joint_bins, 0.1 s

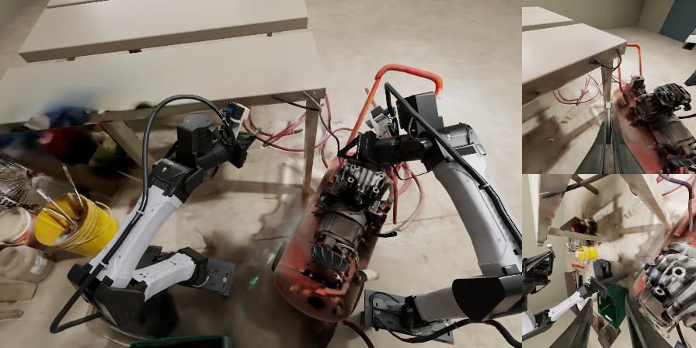R joints 22 91 98 -64 -37 30, 311 -77 759, 19 72 -67, 14 -69 -71, 40. L joints -17 62 65 -30 14 4, 323 172 782, 77 -47 -43, -50 -86 5, 6. Camera -86 8 1343, 47 18 -87, 20 -98 -9

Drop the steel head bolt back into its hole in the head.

128 131 127 133 115 127 109 114 125 114 147 126 127 0
